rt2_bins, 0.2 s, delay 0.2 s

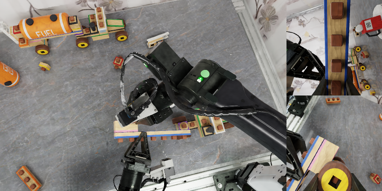R 267 7 215, -8 66 -75, 93 31 17, 51. L 203 3 170, 90 -44 0, 12 24 -96, 31. Camera 162 7 759, 26 -6 -96, -22 -98 0

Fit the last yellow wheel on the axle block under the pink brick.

0 128 128 127 128 128 128 227 128 128 128 128 128 128 255
